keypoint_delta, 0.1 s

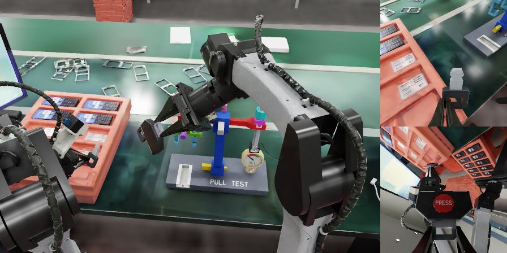R -58 449 532, -81 59 -6, 41 49 -77, 30. L -264 591 576, 50 58 64, 76 7 -65, 6. Camera 730, 0 64 76, 100 0 0

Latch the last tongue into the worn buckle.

R500500500512515477488486523 L524510492518468511529465506
